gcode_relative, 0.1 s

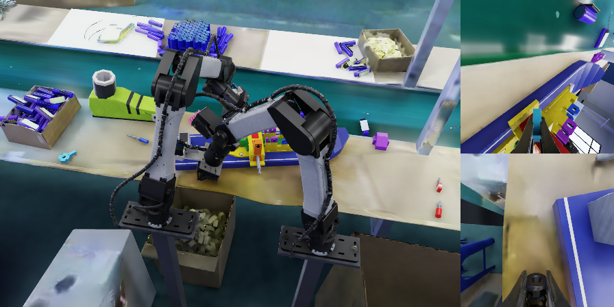R 163 139 18, -1 42 -91, 100 5 1, 23. L 382 23 53, -7 -71 -70, 18 -70 69, 9. Camera -579 -89 970, 66 12 -74, 19 -98 0

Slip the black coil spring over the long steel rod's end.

T1 G91 G1 X-4.2 Y-5.5 Z5.8 A0.1 B0.1 C-1.0 S0.0
T2 G91 G1 X0.0 Y0.0 Z0.0 A0.0 B0.0 C0.0 S0.0
